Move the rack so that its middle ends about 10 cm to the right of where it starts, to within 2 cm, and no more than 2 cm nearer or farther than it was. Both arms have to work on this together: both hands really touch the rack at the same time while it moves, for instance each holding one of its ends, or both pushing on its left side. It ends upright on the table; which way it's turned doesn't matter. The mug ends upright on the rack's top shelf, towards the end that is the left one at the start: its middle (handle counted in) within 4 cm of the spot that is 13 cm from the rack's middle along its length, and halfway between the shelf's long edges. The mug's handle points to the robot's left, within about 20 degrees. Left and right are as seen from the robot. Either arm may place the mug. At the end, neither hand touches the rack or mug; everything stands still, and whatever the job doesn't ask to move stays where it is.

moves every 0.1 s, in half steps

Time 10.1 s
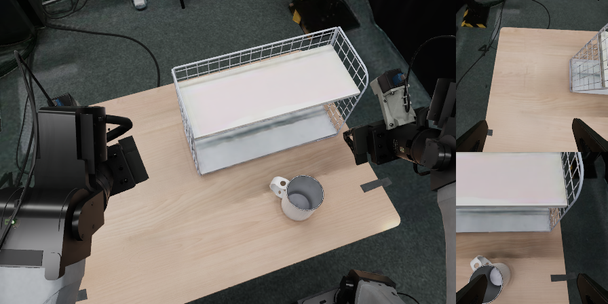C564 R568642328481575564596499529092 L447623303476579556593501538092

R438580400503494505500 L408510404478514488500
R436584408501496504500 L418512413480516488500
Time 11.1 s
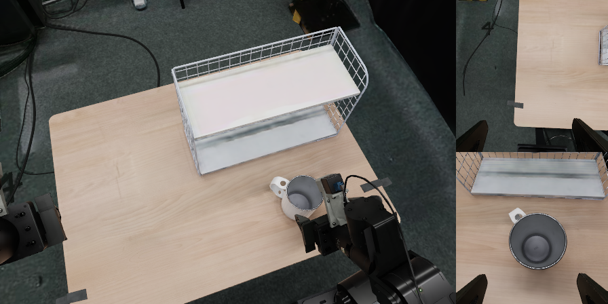C564 R548672300473570566593502536092 L426625282483588544594501534092

R503532519495508496500 L503490505505506497500
R503526513495504495500 L503494505505504497500
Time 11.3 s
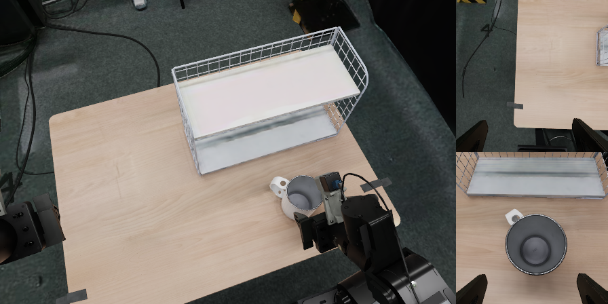C564 R548673301474570566594502534092 L426624282484588545594500533092

R502518507495504496500 L503498503
R503514505495502496500
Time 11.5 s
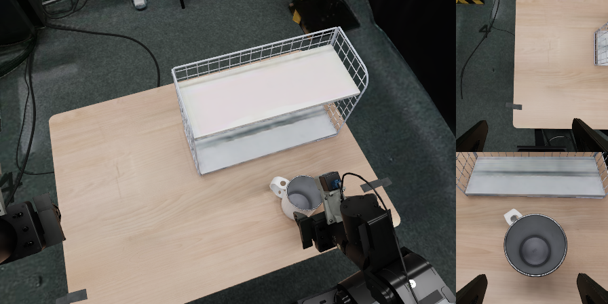C564 R548674302475570566594502534092 L426624282486588546595499532092

R503512505495502496500
R501512504495502495500
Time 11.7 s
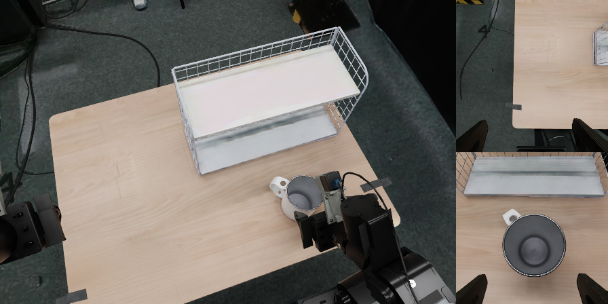C564 R548674302475571566594502533092 L426624283486588546595498532092

R499512504495500496500
R499510502
